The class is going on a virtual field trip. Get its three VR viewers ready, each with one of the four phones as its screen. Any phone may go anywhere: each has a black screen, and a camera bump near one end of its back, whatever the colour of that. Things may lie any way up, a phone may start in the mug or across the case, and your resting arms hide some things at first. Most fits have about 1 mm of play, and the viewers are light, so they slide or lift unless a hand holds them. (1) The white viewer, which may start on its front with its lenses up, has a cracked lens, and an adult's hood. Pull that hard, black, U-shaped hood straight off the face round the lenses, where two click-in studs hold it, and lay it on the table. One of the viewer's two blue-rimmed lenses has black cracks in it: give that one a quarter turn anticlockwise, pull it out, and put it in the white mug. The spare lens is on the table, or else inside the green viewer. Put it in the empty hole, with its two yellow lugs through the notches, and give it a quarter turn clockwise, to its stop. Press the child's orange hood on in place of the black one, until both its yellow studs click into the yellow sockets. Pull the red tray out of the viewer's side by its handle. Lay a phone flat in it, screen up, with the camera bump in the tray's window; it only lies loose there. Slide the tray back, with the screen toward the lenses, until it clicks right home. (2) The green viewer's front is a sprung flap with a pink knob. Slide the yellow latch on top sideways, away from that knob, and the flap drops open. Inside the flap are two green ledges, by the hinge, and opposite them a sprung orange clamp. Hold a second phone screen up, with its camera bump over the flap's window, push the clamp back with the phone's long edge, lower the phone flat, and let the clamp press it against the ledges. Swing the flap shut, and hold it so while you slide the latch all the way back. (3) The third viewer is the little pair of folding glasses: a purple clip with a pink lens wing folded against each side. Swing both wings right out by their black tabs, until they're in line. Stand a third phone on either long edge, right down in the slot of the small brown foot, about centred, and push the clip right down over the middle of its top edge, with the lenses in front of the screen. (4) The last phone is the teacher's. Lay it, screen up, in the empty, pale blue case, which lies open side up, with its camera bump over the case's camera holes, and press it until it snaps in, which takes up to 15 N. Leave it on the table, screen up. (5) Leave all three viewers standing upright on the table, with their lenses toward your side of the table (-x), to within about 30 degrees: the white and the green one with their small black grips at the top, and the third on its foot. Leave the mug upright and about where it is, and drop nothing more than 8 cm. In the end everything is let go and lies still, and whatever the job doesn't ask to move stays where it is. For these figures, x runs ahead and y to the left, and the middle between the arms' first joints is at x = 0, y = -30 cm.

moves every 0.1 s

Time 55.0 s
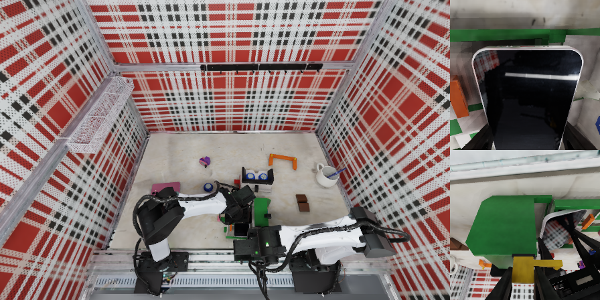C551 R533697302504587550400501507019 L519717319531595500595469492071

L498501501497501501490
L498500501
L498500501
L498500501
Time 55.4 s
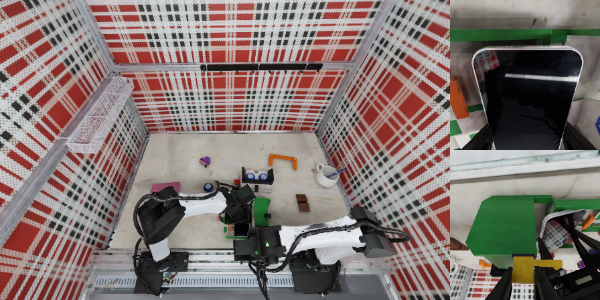C551 R533697302504587550400501507019 L519717319531595499595469493071

L498500501
L498500501
L497500501
L498499501
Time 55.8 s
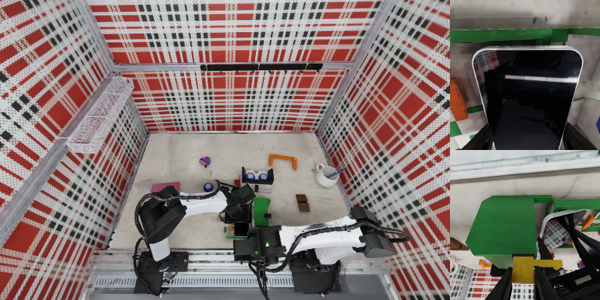C551 R533697302504587550400501507019 L519718319531595497595469492071

L498499501
hold
hold
hold
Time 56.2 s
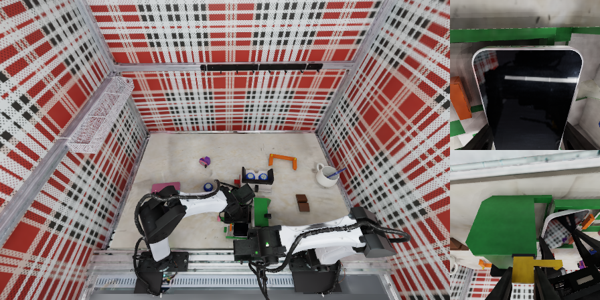C551 R533697302504587550400501507019 L518718319530595497595470492071

hold
L496500501
L491501500501500501490
L486501501501500502490
L483502500502500504490
L480502499501500504490
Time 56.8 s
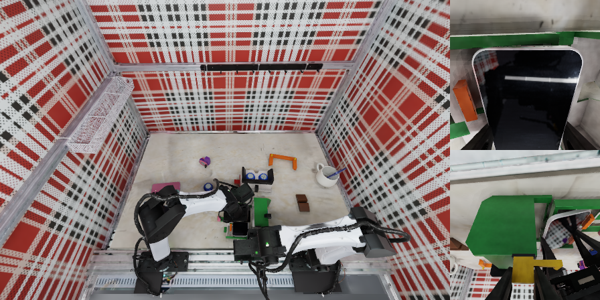C551 R533697302504587550400501507019 L517718320530595497595470492071

L477502498501500505490
L478502498500499505490
L481501498500499504490
L484501498500499504490
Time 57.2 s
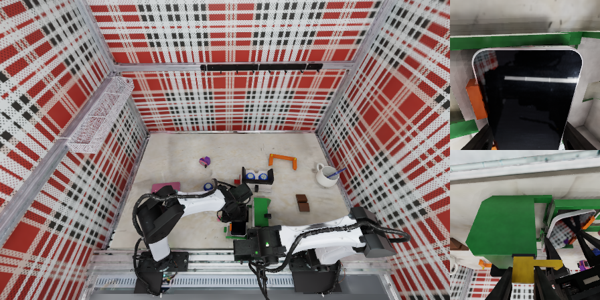C551 R533697302504587550400501507019 L515718320529596497595471492071

L484501498501499504490
L484501499501499504490
L485501499501499504490
L485501499501499503490
L486501499501500503490
L490501498501500503490
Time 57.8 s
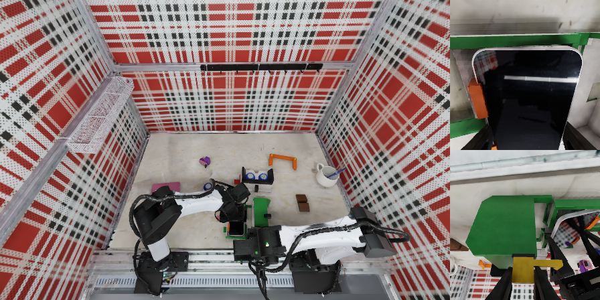C551 R533697302504587550400500507019 L513718320528596498596472492071

L495501498
L497501498
L498501498
L499500498
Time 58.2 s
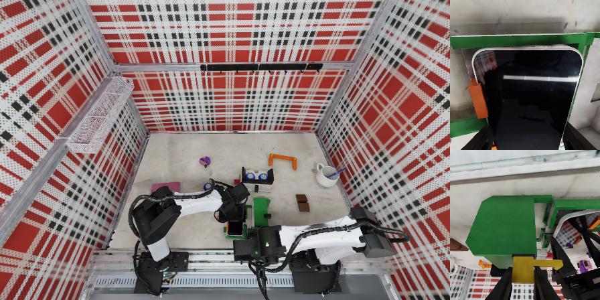C551 R533697302504587550400500507019 L512718321527596498596473492071

L500500498
L500500498
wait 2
L498502498500500505490
L495504498500499510490
L494505500500499514490
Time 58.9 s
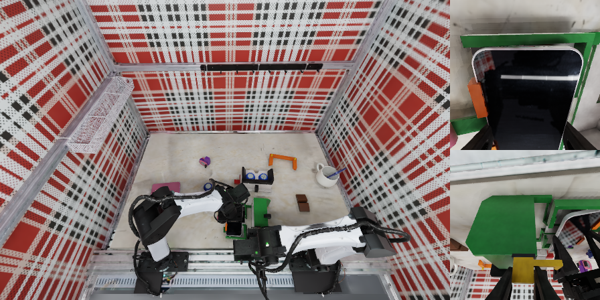C551 R533697301504587550400500507019 L510718320522598499597478492071

L496506501500499515490
L496508502500499516490
L494508502500498516490
L495507502500498513490
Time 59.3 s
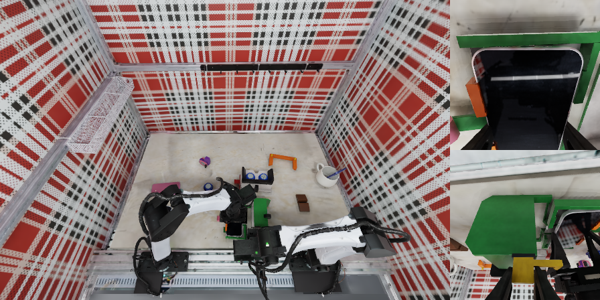C551 R533697301504587550400500507019 L510719320510599500599490491071

L497506503500499510490
L496506503500499508490
L497505503500499506490
L499505502500499505490
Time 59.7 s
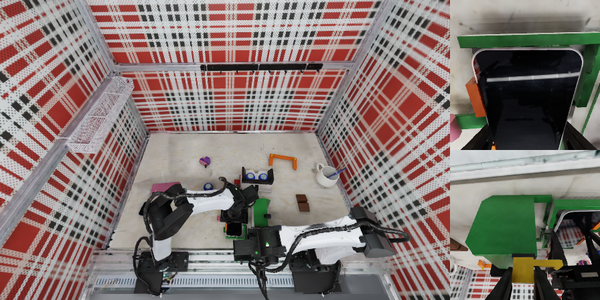C551 R533697301504587550400500507019 L510719320506600500599494491071

L502505501500499505490
L505505502500498504490
L506505502500498504490
L505505502500499504490
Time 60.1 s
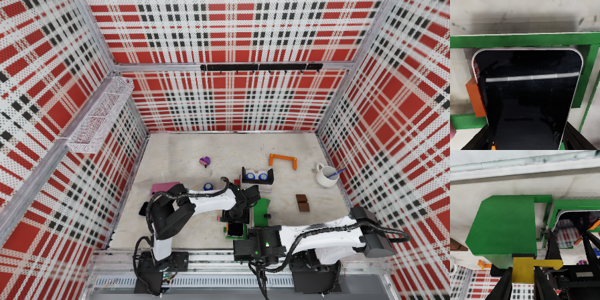C551 R533697301504587550400500507019 L512719320505600500599495491071

L504505502500499504490
L503505502500499503490
L503504502
L503504502
L503504502
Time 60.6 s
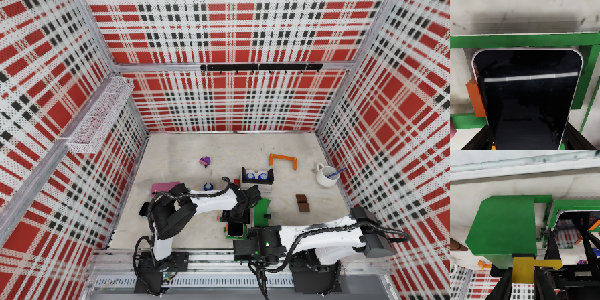C551 R533697301504587550400500507019 L512719320503600500600497492071

L503504502
L503504502
L503503502
L503502501
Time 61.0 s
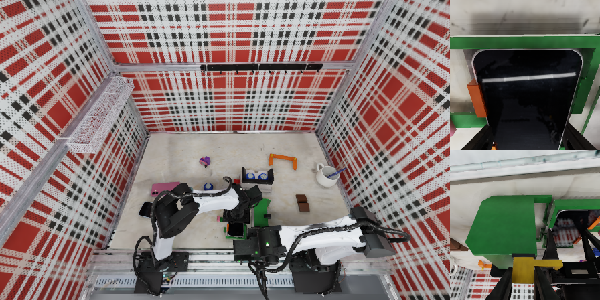C551 R533697301504587550400500507019 L512720320501600499600498492071

L502501501
L502501501
hold
hold
L501501501500500499514
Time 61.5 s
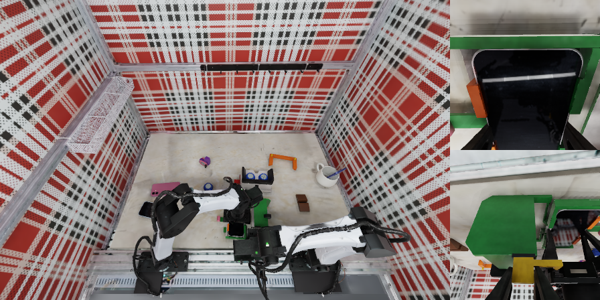C551 R533697301504587550400500507019 L512720320502600500600498492072

L501501501500500499512
L500501500500500499509
L502501498
L502501498
L502501498
L499488499499502499500
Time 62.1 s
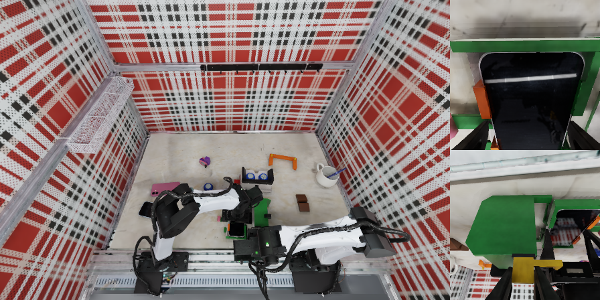C551 R533697301504587550400501507019 L512720321501600501600499492083

L497476499499504499500
L498467502505514492500
L502458507511523484500
L496463507515530479500
